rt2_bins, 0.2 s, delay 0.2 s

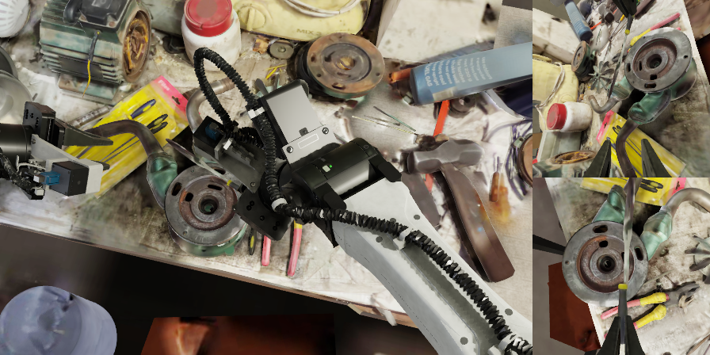R 309 30 137, 16 44 -88, 95 -32 1, 5. L 308 225 164, 39 -69 -60, -82 3 -57, 27. Camera 72 -44 806, 37 9 -93, 23 -97 0

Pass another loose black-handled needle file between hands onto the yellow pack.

0 128 135 130 129 129 137 255 129 122 125 128 125 122 181
